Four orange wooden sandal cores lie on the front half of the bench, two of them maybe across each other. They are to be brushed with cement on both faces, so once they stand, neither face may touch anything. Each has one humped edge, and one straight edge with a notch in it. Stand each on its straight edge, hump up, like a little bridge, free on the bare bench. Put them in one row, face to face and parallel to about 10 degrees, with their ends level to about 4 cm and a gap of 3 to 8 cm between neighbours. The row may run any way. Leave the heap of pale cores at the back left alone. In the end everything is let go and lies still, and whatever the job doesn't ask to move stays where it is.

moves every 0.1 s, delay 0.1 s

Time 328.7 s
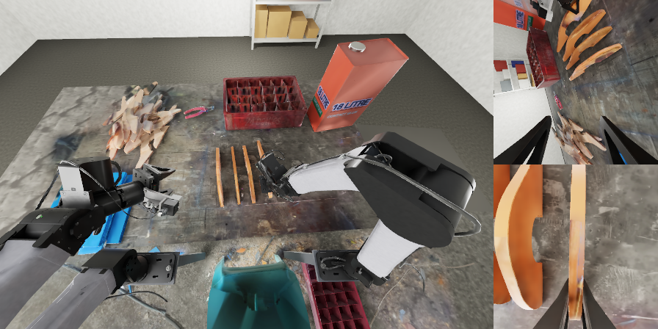C562 R527660312494592540599499515012 L446615296545568558474572436069

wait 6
R499504499
R499509499
R499512499
R499515499
R500515498499500500536
R501512497499500500536
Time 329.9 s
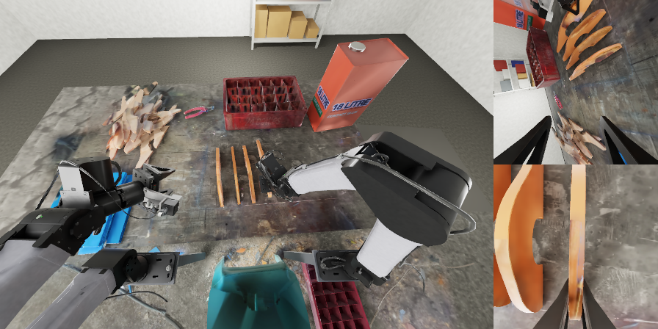C562 R527661313494591541599500515021 L446615296545568558474572436069

R501509498499500500526
R501509497
R502509496
R502510496
R502509496
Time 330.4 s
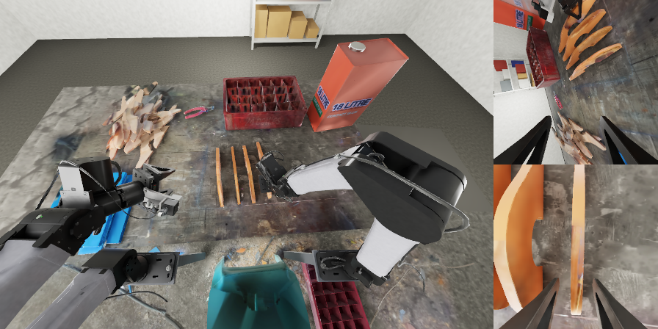C562 R526662313493591541599500515048 L446615296545568558474572436069

R502493496
R500475498
R500455499
R499438500
R498434500
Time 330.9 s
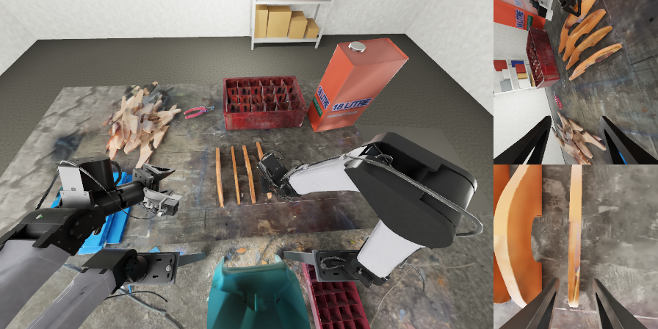C562 R527657312494591540599500515048 L446615296545568558474572436069

R499438499
R504454495497500498500
R506465492496500497500
R506477492496500497500
R504483494497500498500
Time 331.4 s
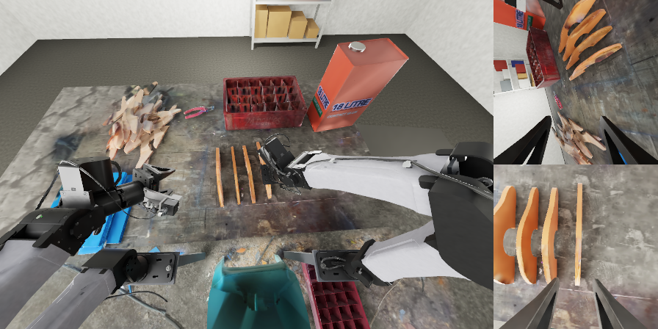C562 R526640313493591541599500516048 L446615296545568558474572436069

R501485497
R499484499
R498483501
R497483502
R498485502
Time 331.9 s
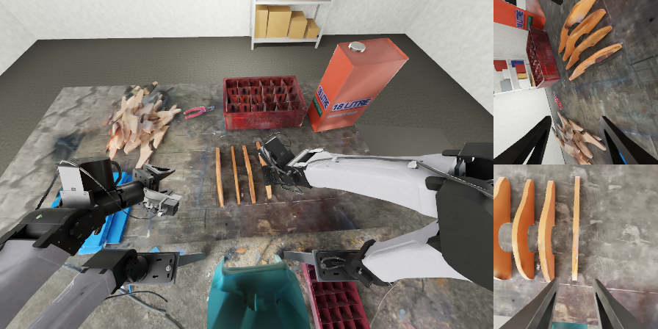C562 R527639312495592539599499516048 L446615296545568558474572436069

R499491500
R500497498
R501501498
hold
hold
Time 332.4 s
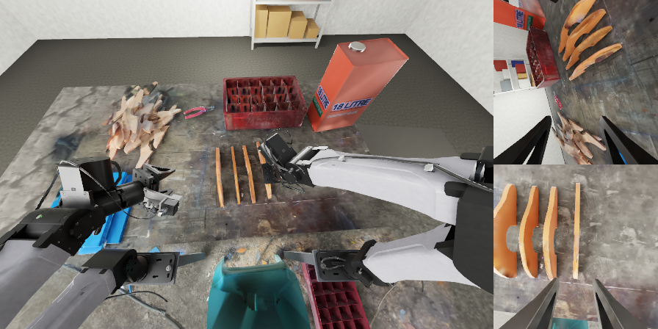C562 R527636312494592540599499516048 L446615296545568558474572436069

hold
hold
hold
hold
hold
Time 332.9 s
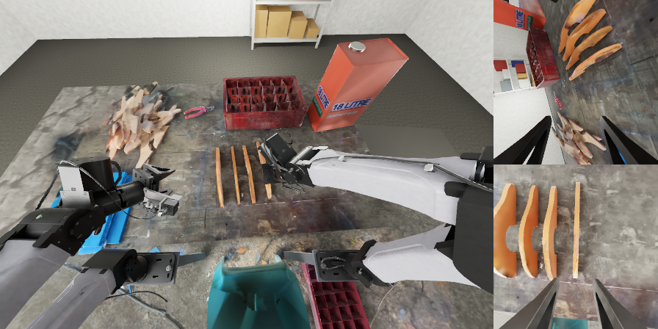C562 R527636312494592540599499516048 L446615296545568558474572436069

hold
hold
hold
hold
hold
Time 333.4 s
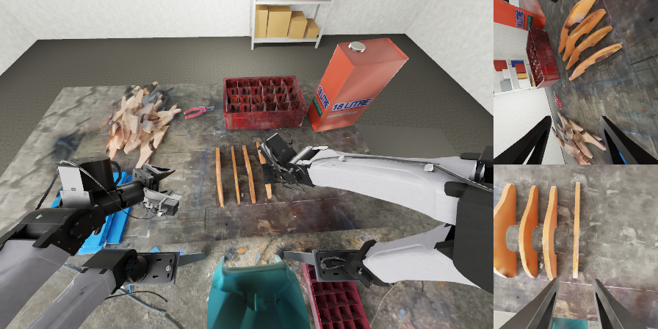C562 R527636312494592540599499516048 L446615296545568558474572436069

hold
hold
hold
hold
hold
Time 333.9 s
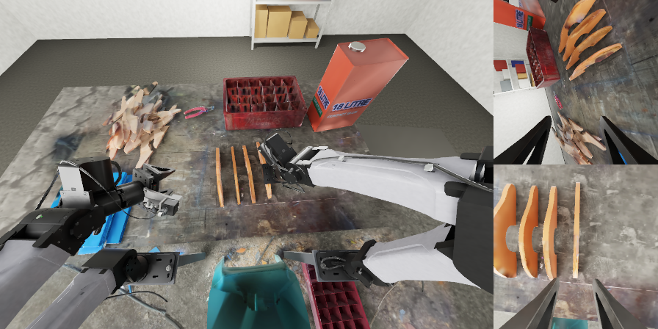C562 R527636312494592540599499516048 L446615296545568558474572436069

done
